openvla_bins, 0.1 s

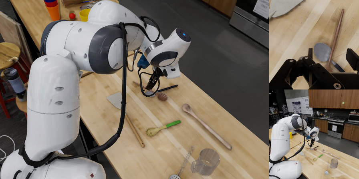R 75 -29 1130, -32 51 80, 39 -70 60, 66. Camera 919, 0 -66 -75

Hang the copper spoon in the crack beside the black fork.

145 134 127 134 127 144 191
